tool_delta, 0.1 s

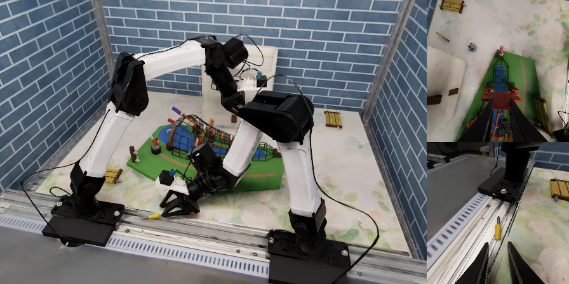R -137 675 551, -83 50 -24, -27 1 96, 30. L 95 512 810, 49 87 -2, -3 -1 -100, 26. Camera 704, 0 62 79, 100 0 0

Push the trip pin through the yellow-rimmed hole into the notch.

R500500500500500500499 L499501502500500500474
